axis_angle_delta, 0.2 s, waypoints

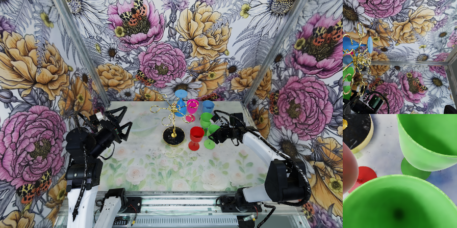R 350 -212 134, 47 42 -78, 65 -76 -1, 79. L 235 224 434, 85 -52 -1, 0 -1 100, 93. Camera -128 50 878, 65 0 -76, 0 -100 0

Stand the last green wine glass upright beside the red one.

right position: 0.3 0.0 -0.2; rotation: 0.56 -0.73 -0.40 1.0; gripper: 3.9
left gripper: 9.3
